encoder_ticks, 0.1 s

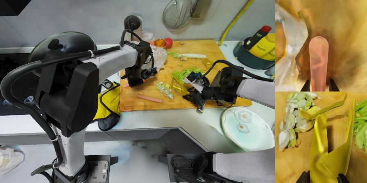R joints -21 94 47 -29 -36 -65, 319 -242 42, 40 49 -77, 76 -65 -2, 39. L joints -30 123 96 -57 -6 43, 389 28 41, 16 5 -99, -94 -30 -16, 25. Camera 58 10 546, 48 -1 -87, -2 -100 0
1812,3122,2585,1723,1634,1313,39,1704,3453,3141,1403,1978,2534,25

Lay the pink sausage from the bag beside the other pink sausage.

1812,3122,2585,1723,1633,1312,30,1704,3453,3141,1403,1978,2534,16
